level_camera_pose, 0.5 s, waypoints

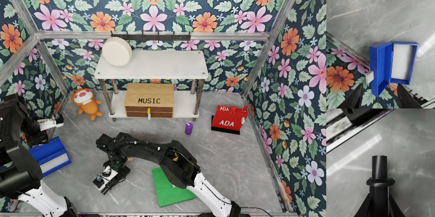R -215 843 289, -30 87 -38, -82 -3 58, 24. L -521 721 438, -4 98 18, 55 17 -81, 52. Camera 883, 1 76 65, 100 -1 0
R446711322470587462418497558024 L370680360496598518555517419052

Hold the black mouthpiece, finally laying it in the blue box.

R458692320462588528440453564013 L404675351527596509554492416052
